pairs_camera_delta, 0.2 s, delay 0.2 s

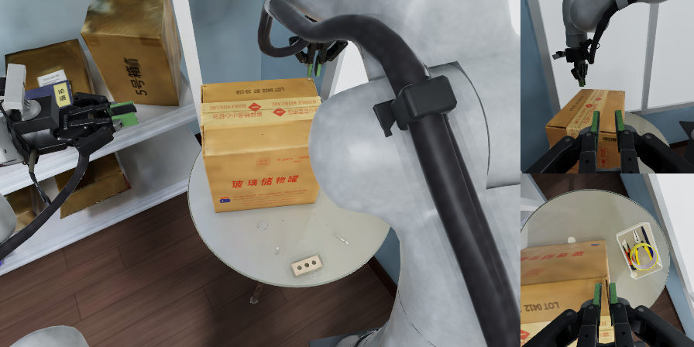R 129 -252 807, 0 54 84, 100 -5 4, 14. L -233 -106 590, 95 -25 18, 31 80 -52, 24. Camera 838, 1 -55 -84

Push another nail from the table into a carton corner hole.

R: position x=+55 y=+46 z=-43 rotation rx=-0.5 ry=+12.2 rz=+18.8 | L: rotation rx=+0.0 ry=+0.1 rz=+0.0 grip=+1
